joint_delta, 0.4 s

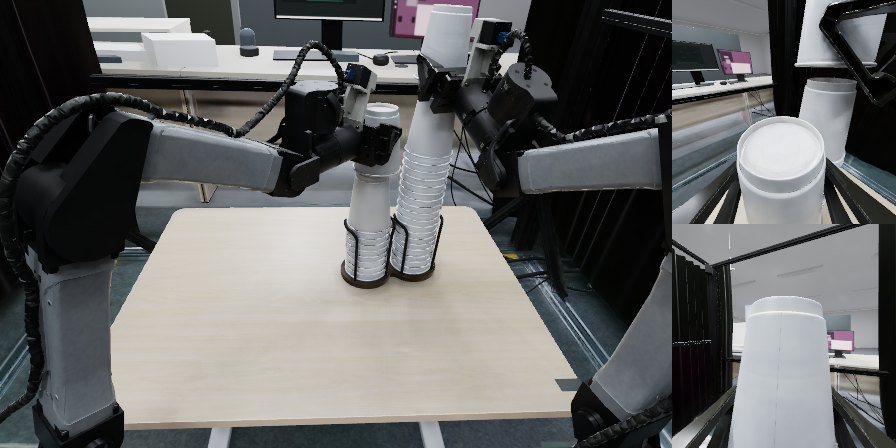R joints 17 90 60 54 0 2, 462 -172 427, 87 26 41, 30 -95 -4, 83. L joints -41 106 79 24 0 -1, 439 -69 319, 76 -65 -5, -65 -76 2, 71. Camera -236 35 571, 83 -4 -56, -4 -100 2

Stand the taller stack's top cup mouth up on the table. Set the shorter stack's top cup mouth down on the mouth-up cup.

R500484501496496501498 L501475502491501502498
